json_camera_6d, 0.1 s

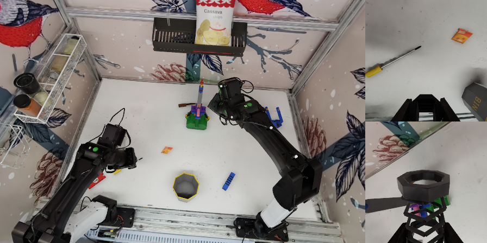R 140 -67 862, -19 -16 97, 81 53 25, 39. L -207 157 827, 21 28 94, 96 -21 -15, 31. Camera 935, 1 -53 -85
{"right": {"position": [0.140, -0.067, 0.862], "rotation": [0.547, -0.837, -0.025, 0.814, 0.525, 0.248], "gripper": 0.039}, "left": {"position": [-0.207, 0.157, 0.827], "rotation": [-0.156, -0.937, 0.312, 0.965, -0.212, -0.155], "gripper": 0.031}}

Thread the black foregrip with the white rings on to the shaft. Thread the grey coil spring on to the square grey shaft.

{"right": {"position": [0.133, -0.081, 0.816], "rotation": [0.515, -0.835, -0.195, 0.836, 0.439, 0.329], "gripper": 0.000}, "left": {"position": [-0.200, 0.115, 0.813], "rotation": [-0.074, -0.991, 0.114, 0.960, -0.102, -0.260], "gripper": 0.000}}
